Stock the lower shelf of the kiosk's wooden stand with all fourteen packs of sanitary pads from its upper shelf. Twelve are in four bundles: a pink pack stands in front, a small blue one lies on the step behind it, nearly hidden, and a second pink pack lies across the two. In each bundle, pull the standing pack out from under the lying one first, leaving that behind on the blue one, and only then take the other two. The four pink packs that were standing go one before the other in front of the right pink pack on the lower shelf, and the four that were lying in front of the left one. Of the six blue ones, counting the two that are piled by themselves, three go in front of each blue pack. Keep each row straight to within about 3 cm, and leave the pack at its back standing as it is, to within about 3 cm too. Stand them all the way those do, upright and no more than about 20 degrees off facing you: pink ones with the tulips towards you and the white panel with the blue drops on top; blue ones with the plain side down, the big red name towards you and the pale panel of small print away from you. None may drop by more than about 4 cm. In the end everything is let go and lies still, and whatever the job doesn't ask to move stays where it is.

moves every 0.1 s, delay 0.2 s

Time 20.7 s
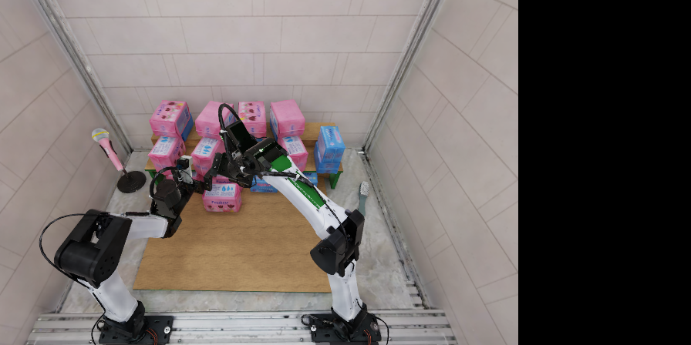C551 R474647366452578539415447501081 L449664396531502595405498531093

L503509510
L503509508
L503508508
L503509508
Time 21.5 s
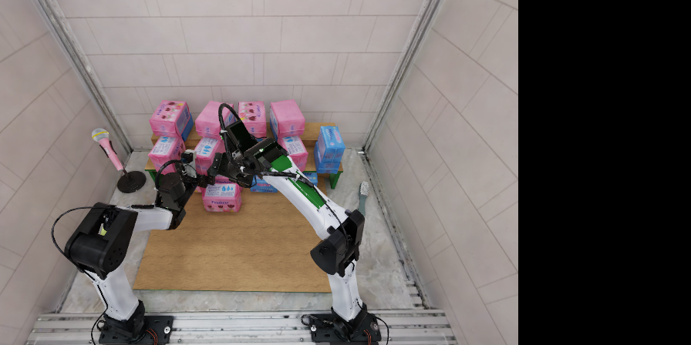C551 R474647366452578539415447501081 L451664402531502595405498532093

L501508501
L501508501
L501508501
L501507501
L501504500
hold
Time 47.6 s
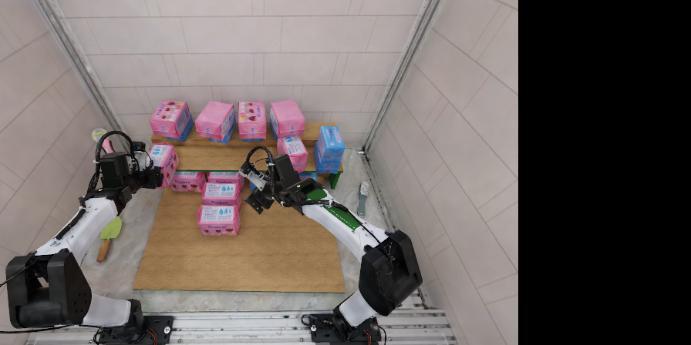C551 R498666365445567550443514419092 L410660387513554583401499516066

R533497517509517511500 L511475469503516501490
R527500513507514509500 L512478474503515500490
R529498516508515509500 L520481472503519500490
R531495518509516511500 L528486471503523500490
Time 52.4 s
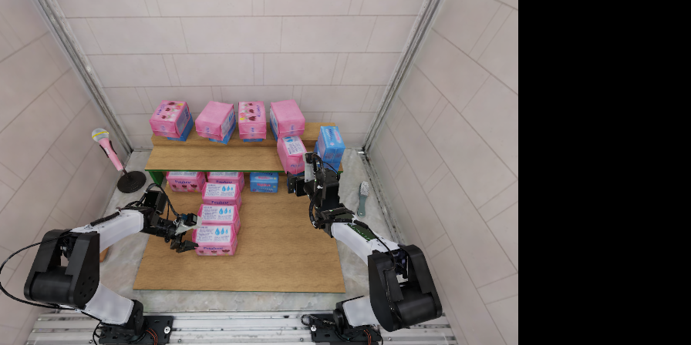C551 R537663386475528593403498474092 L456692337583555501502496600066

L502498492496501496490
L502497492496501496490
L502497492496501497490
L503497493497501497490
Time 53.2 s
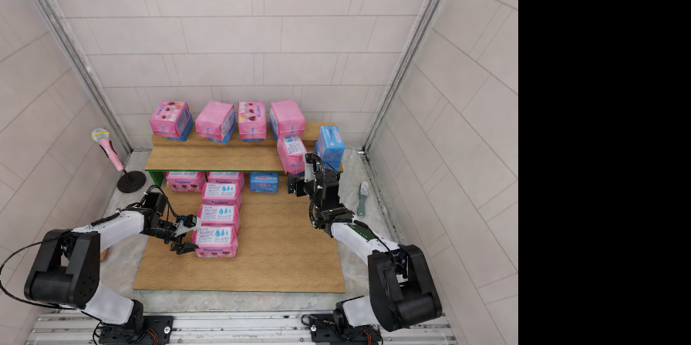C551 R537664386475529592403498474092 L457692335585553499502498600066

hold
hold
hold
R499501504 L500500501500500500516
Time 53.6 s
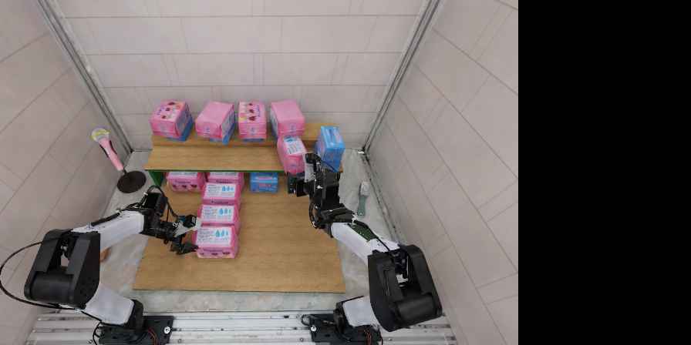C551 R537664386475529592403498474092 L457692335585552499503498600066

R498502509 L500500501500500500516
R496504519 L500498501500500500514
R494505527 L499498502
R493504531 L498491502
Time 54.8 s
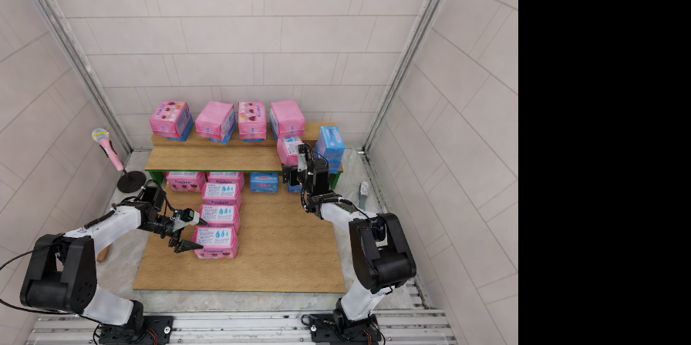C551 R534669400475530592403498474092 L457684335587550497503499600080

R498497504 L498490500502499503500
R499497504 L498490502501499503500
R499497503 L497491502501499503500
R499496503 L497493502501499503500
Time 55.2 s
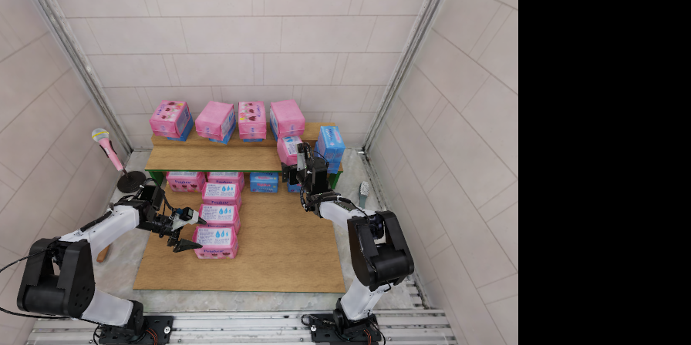C551 R533669401475530592403498474092 L457681335587550497503499600080

R499496502 L497496501501499503500
R499496502 L498497501502499503500
R499496501 L498497501502499503500
R499497501 L498497502502499503500
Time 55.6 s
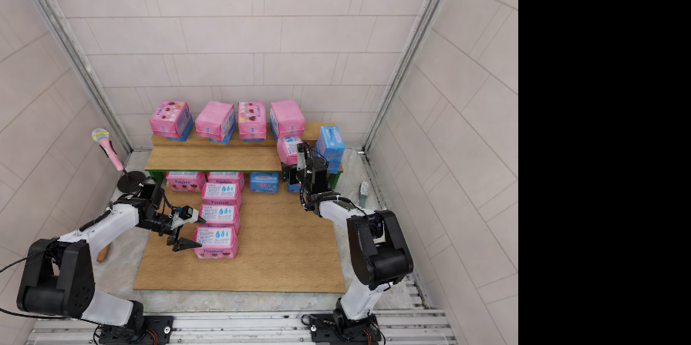C551 R533669402475530592403498474092 L457680335586550497503500600080

R499497501 L498498502502499503500
L498501502
L498503501
L498503501
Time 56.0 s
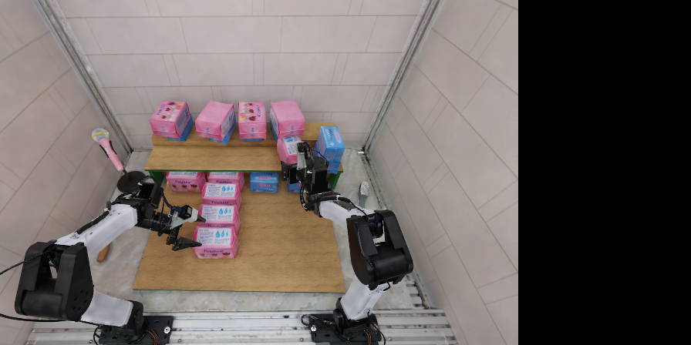C551 R533668402475528593403498474092 L457679335586550498503498600080

L498503501
hold
hold
hold
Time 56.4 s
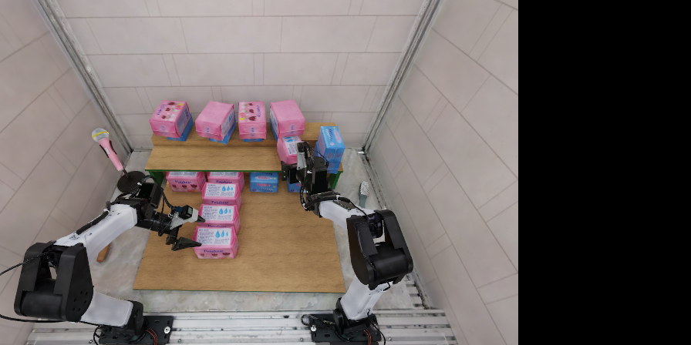C551 R533668402475528593403498474092 L457679335585552499503498600080

hold
R501501500500500499460 L500497502499499500513
R501501500500500499460 L500495504498497500513
R500501500500500499460 L499488509496493501507
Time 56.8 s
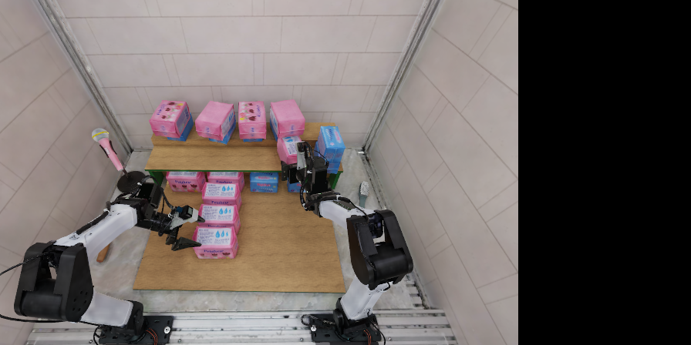C551 R533668402475528593403498474083 L457679335585553499503498600083

R499501499500499500460 L499482513493490502500
R500501499500499500460 L498475518491485504500
R501501498500500499460 L497473521488482505500
R502501490500500499460 L496474521486479505500
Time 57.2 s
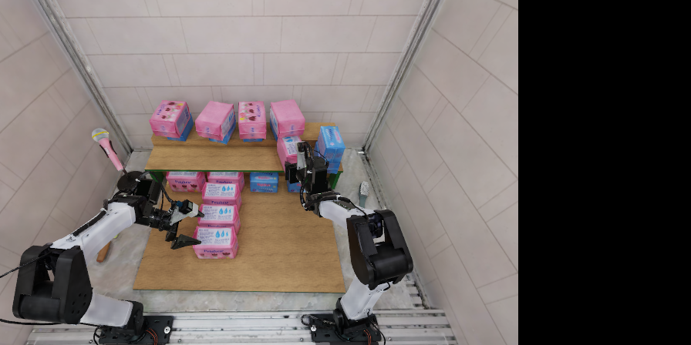C551 R533668402475528593403498475068 L457675338584554502496502600092

R504501483 L497476521485478505500
R507501470 L498478519484478505500
R510501459 L498478519484477505500
R511500455 L499477519485477505500
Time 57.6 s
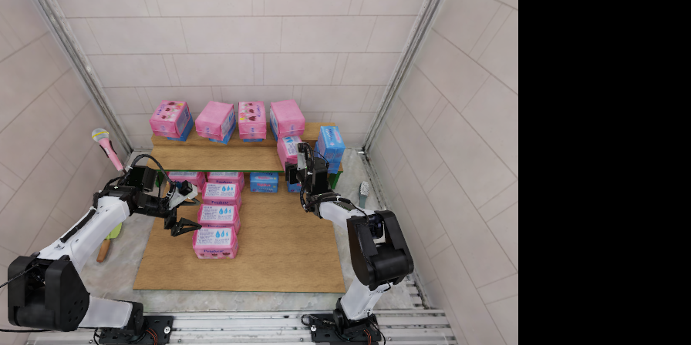C551 R534668401475527593403498474068 L455666345580559513477511597092

R511499456 L498478519485476504500
R510489461 L499479519485476504500
R508480464 L498481519485475504500
R500471466503500498490 L498483519486475504500
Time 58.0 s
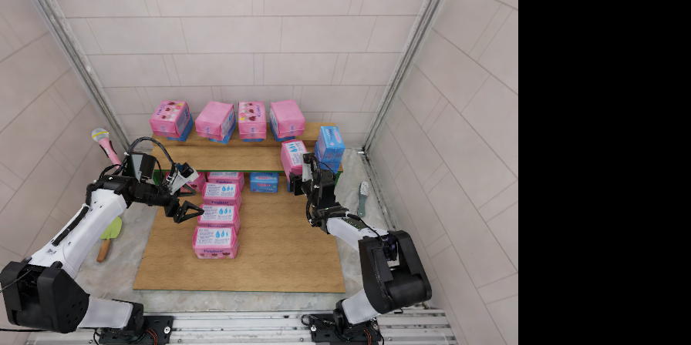C551 R537668388475528593403498475068 L455657351574564521456522587092

R493464466507500497490 L498487520485475504500
R480469470507500496490 L497492520486476504500
R470476474507500496490 L497494519487478504500
R471483480506501496490 L497497516489481503500
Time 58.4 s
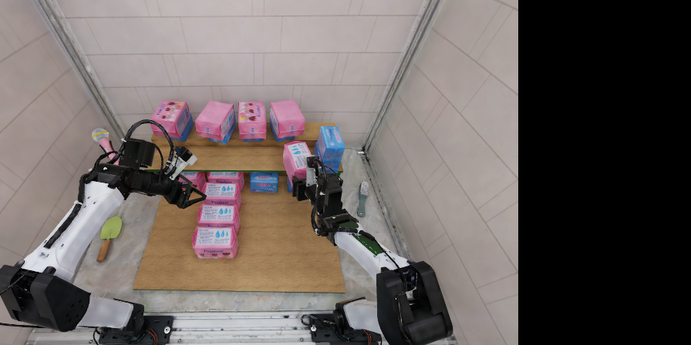C551 R536659379475526593403500474068 L456648356566569530437529572092

R471488484505503495490 L497497515491482503500
R472487486506505496490 L497497515492482503500
R468486488507505496490 L498496516492483503500
R480486494506505498490 L498499514494487503500
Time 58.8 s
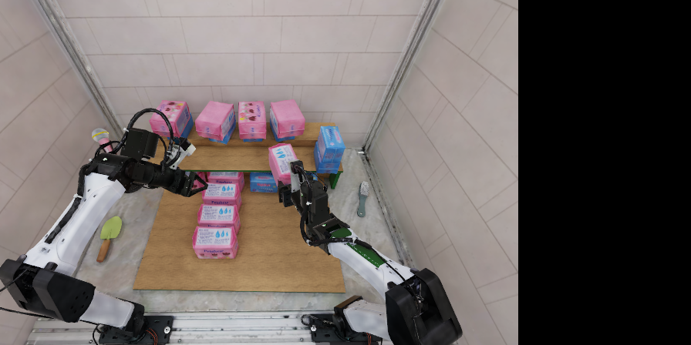C551 R523657372473525593405505471068 L455645360559573534425533557092

R480486496507506498490 L498500514494487502500
R477485496508506499490 L498501512494486503500
R466487493508505499490 L500497514494485502500
R474485495508504500490 L500498512496488502500
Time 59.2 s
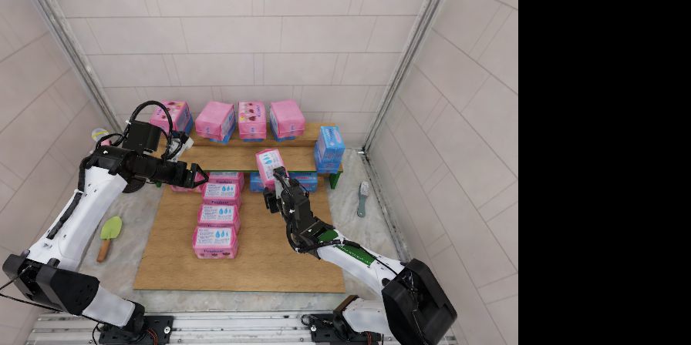C551 R514660369475527593405511471068 L455642362553577537417535544092

R477484495509505501490 L500498512495487502500
R476482495509506501490 L499499511494486502500
R466484492510505501490 L501496513494484502500
R473483494508504502490 L500500510495488502500
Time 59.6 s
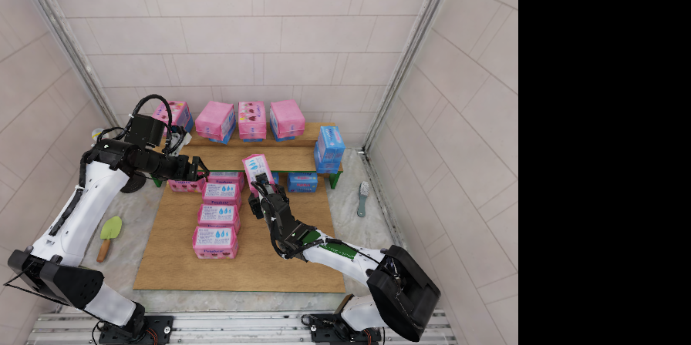C551 R504663366476527593406516471068 L455639364548578539413536534092

R476484493508505502490 L500502508495487503500
R476482492509506502490 L501503507494486503500
R467483488509505502490 L503501508494484503500
R474485490508503502490 L502502508496488503500
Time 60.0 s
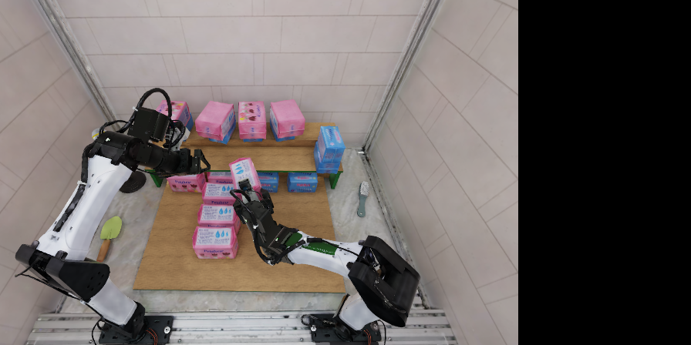C551 R492664363478524594406521473068 L455636365542581541409537520092

R476486491507504502490 L501507506495486504500
R475485492508506501490 L501511505494485505500
R470485490508506501490 L503511506494485505500
R469490489507504501490 L503515505494485506500
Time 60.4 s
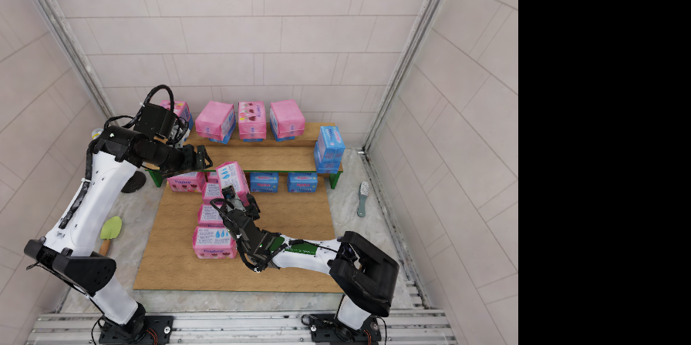C551 R482665360478521595407524474068 L457634365537583542407537508092

R478492493506504501490 L502517505495486507500
R485492498505505501490 L501518504496488507500
R491490499504505502490 L500514506498490506500
R493489499504504503490 L500515508499492506500
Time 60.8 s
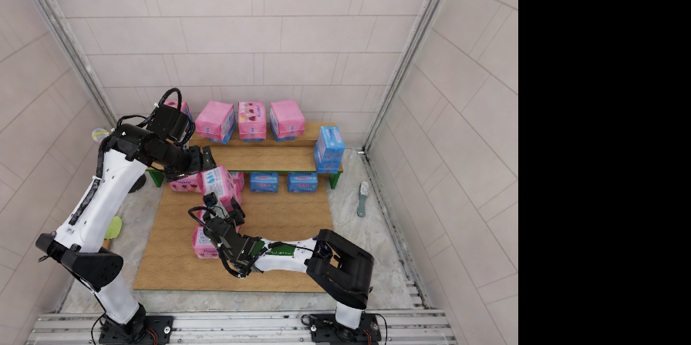C551 R471667357479518596407528475068 L459637364528587540406533495092

R495489498504503503490 L500517510499494505500
R495491499503503503490 L502519510499495505500
R495491498503502502490 L502521510498496505500
R495490498503502503490 L503520511499496505500
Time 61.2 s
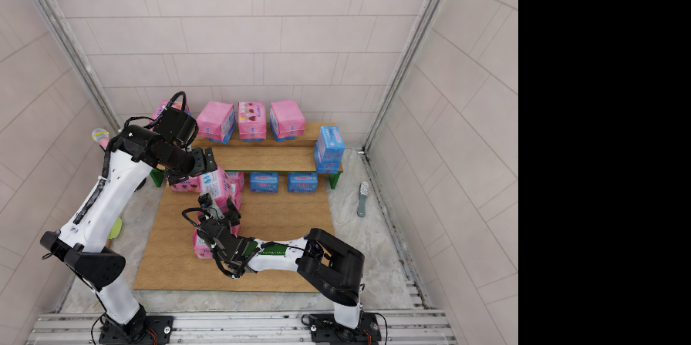C551 R468667357481516597407529477068 L459638363523589540405530488092

R497490498503502502490 L503520512500497504500
R497489498503502503490 L503520513500498504500
R498489498502502503490 L503517513501498503500
R499488498502502503490 L503512513502499502500
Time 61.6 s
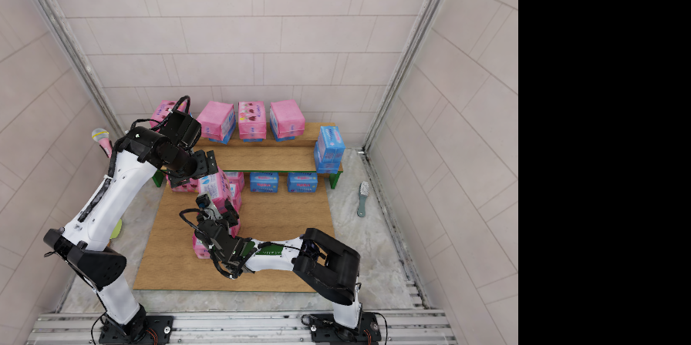C551 R467668357482516597407530478068 L459642363520590538405528485092

R499489498502502503490 L503511512502499502500
R500491497502501502490 L503509511502499502500
R500492498 L502508510502499502500
R501493499 L502508510502499503500
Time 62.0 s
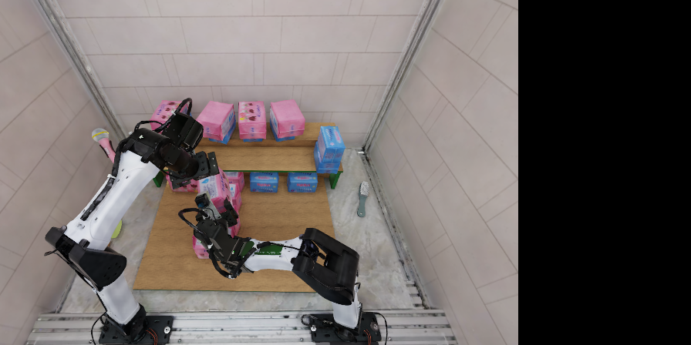C551 R466667357482515597407529478068 L459644364520590538405527485092

R501494500 L502508508
R501495500 L502506506
R500495500 L501504503
R500496499 L500501502
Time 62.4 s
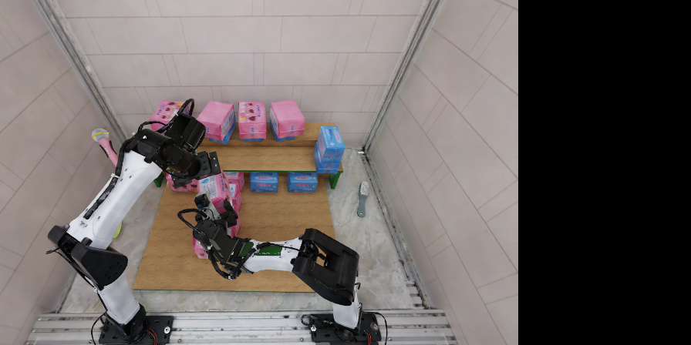C551 R466666357483515597407529479068 L460645366518590540405526485092

R500496499
R500497499
R501497500
R501497500
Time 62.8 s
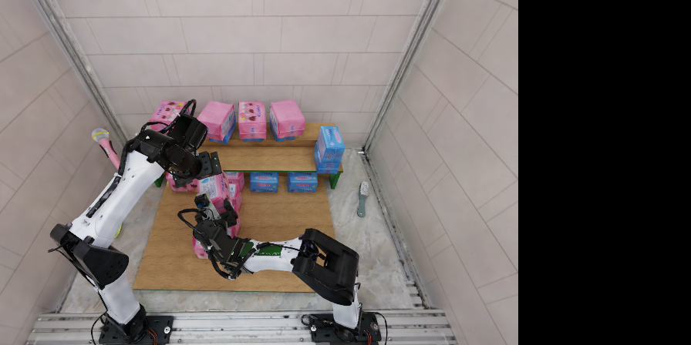C551 R466666357483514598406529479068 L460646367517590540405525484092

R501497500
R501497500
R501498500
R500498500
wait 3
L500503500
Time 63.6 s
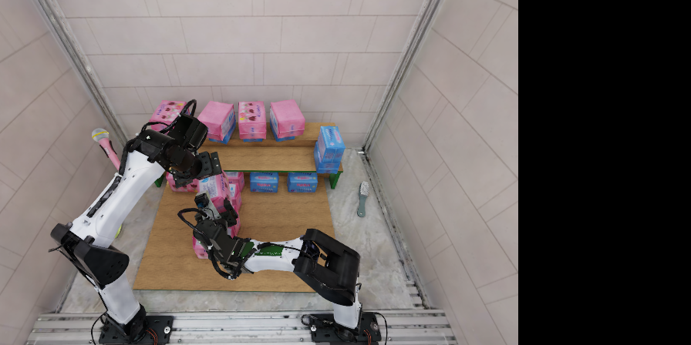C551 R466665357483514598406528480068 L460646367517590540405525484092

L501506502
L502515505
L503520508
L504521509
L504515511
L504511511
L503511509
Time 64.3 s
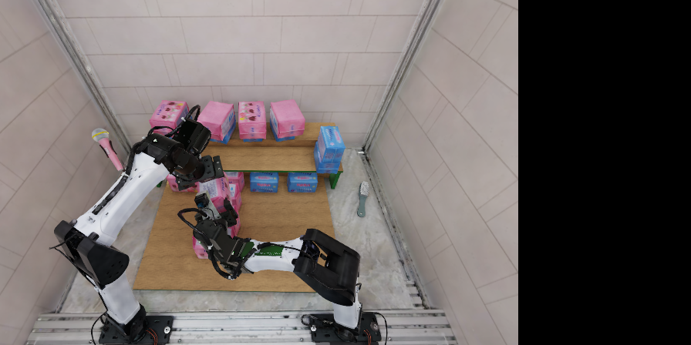C551 R466665357483514598406528480068 L461651368516591539404524484092

L502512508
L501513508
L501512508
L501512507
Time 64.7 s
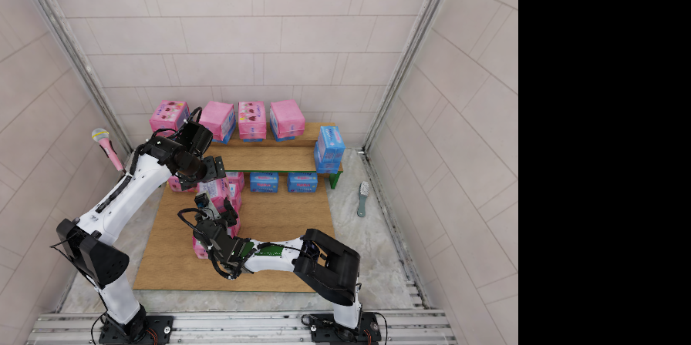C551 R466665357483514598406528480067 L462653370517590540404525484092

L501510505
L500508504
L499506503
L499506503
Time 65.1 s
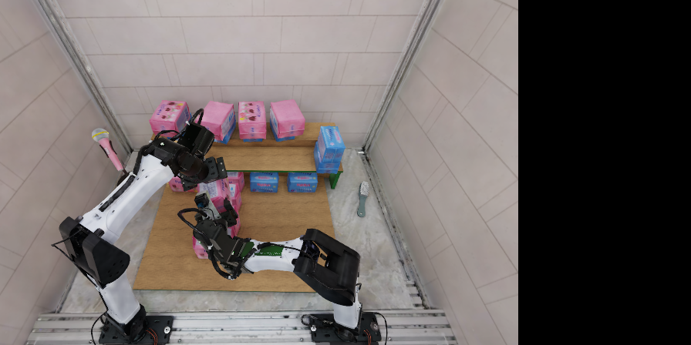C551 R466665357483514598406528480067 L462656371517590540405525484092

L498506502
L498506502
L499505501
L500502501
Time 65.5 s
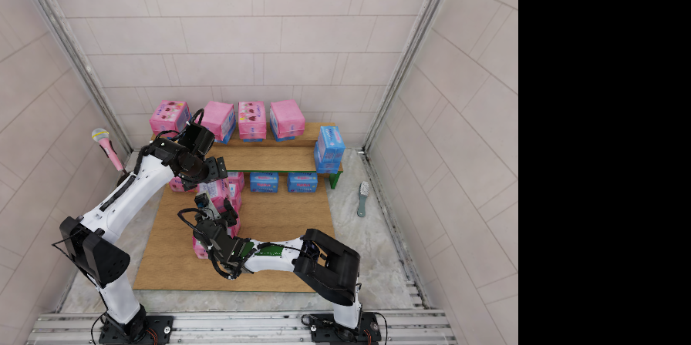C551 R466665357483514598406528479067 L463656371517590540405525484092

hold
hold
hold
hold
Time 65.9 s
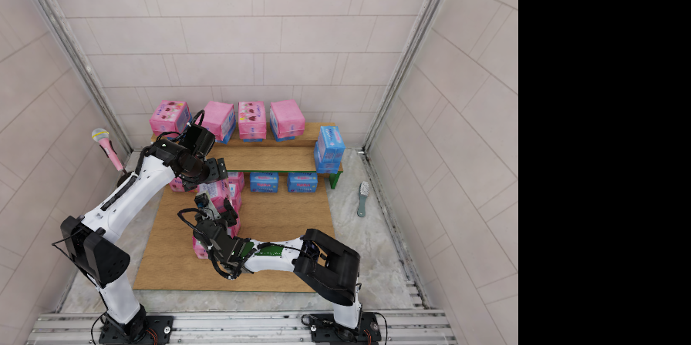C551 R466665357483514598406528479067 L463657372517590540405525484092

L499500500499500499460
L499500500499500499460
L501500500499500499460
L501500500500500500460
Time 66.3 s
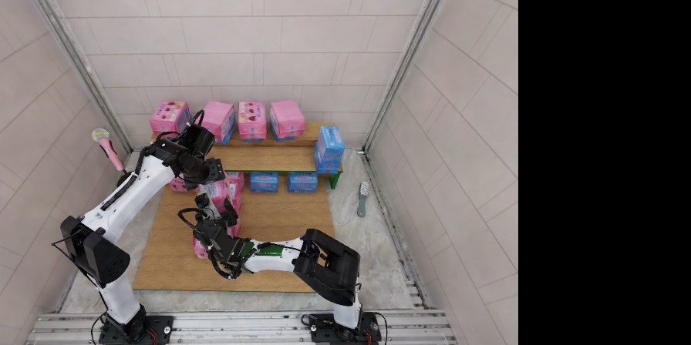C551 R467665357484513598406528480067 L462657372517590540405525484071

L501499500500500500460
L501499500500500500460
L501499500500500500460
hold
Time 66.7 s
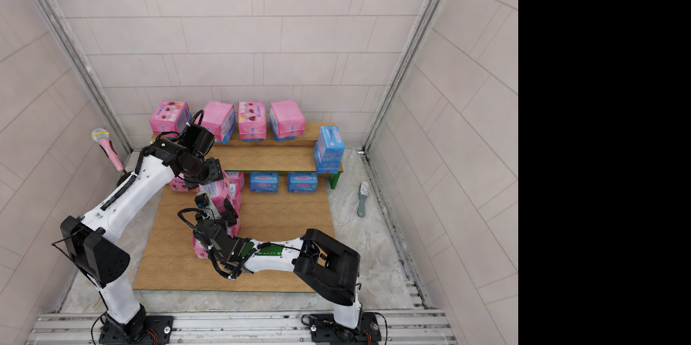C551 R467665357484513598406528480067 L462657372517590540405525484067

hold
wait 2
R500500500500500500527
R500500500500500500527
R500500500500500500523
